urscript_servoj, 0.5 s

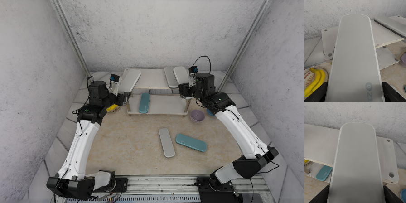R joints 28 88 104 -41 13 5, 413 -130 426, 89 21 -41, 24 -97 1, 75. L joints -7 73 87 -38 15 6, 371 218 412, 85 -37 -38, -40 -92 1, 75. Camera -126 64 900, 66 -1 -75, 0 -100 1
servoj([0.4824, 1.5352, 1.8234, -0.7184, 0.2296, 0.0856]) # right
rq_move(52) # right
servoj([-0.1226, 1.2711, 1.5250, -0.6595, 0.2696, 0.1033]) # left
rq_move(52) # left

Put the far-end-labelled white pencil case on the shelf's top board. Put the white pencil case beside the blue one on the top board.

servoj([0.3070, 1.7449, 2.0601, -0.7697, 0.1805, 0.0701]) # right
rq_move(164) # right
servoj([-0.2224, 1.6210, 1.8768, -0.6967, -0.1416, -0.0652]) # left
rq_move(162) # left
